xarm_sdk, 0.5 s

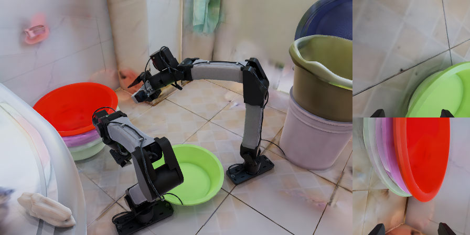R 371 103 268, 50 67 -54, 43 35 83, 57. L 176 187 130, 22 -41 -88, 8 -89 44, 58. Camera -491 362 875, 68 -35 -64, -45 -89 0
right.set_servo_cartesian([371.0, 103.0, 268.4, 123.0, -6.5, 138.9])
right.set_gripper_position(529)
left.set_servo_cartesian([176.4, 187.0, 130.2, 153.5, -9.2, 9.9])
left.set_gripper_position(535)

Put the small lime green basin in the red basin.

right.set_servo_cartesian([389.1, 67.3, 309.2, 118.9, -5.9, 137.1])
right.set_gripper_position(539)
left.set_servo_cartesian([151.6, 175.6, 124.1, 153.9, -3.5, -3.2])
left.set_gripper_position(534)
